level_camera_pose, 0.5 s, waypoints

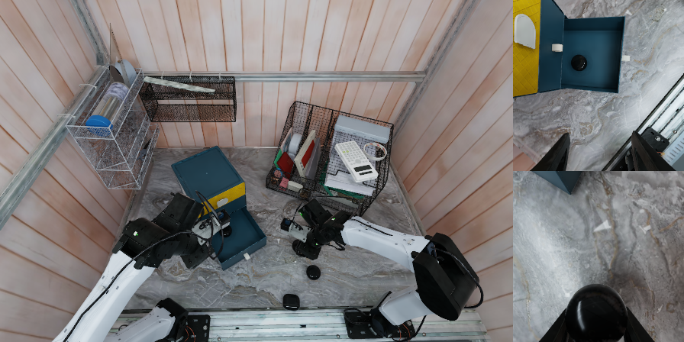R 154 840 341, -30 95 12, 47 4 88, 48. L -146 655 274, 21 91 35, 58 17 -79, 58. Camera 888, 0 78 63, 100 0 0
R539710335470595512547504588048 L464664319521591535558517421058

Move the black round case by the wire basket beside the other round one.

R538707337465592517545500589043 L463664319521591535558517421058
